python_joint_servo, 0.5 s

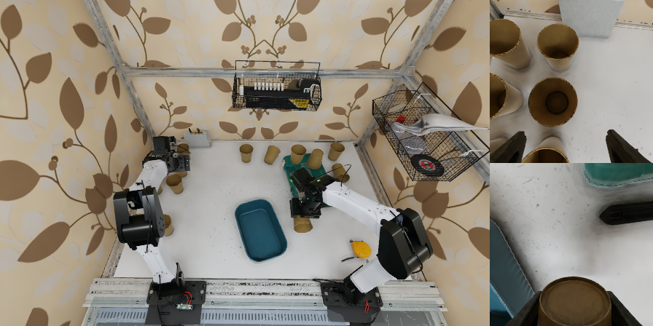R joints 31 92 66 -57 0 31, 262 -150 85, 9 7 -99, 0 -100 -7, 58. L joints 9 105 79 -26 6 2, 481 369 131, 62 1 -78, 7 -100 5, 83. Camera -118 63 883, 63 1 -78, 1 -100 0
right.servo_j([0.541, 1.603, 1.150, -0.998, -0.004, 0.535])
right.gripper.move(0.058)
left.servo_j([0.157, 1.827, 1.385, -0.455, 0.102, 0.041])
left.gripper.move(0.083)

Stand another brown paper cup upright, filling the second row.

right.servo_j([0.589, 1.818, 1.572, -1.253, -0.189, 0.993])
right.gripper.move(0.048)
left.servo_j([0.102, 1.342, 0.915, -0.358, 0.413, 0.327])
left.gripper.move(0.094)
